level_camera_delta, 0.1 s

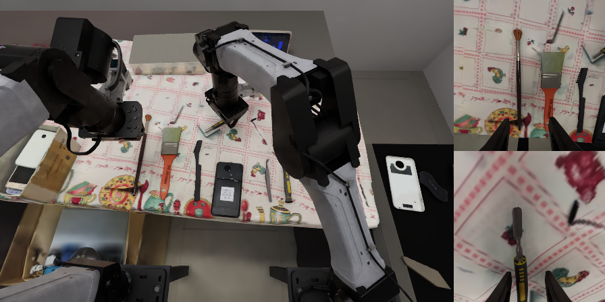R -4 537 350, 2 100 -3, 58 -4 -81, 37. L -208 414 244, -1 96 28, 100 1 1, 42. Camera 551, -1 90 43, 100 1 0

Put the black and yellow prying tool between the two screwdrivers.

R496500505502499503499 L493477516512503500501
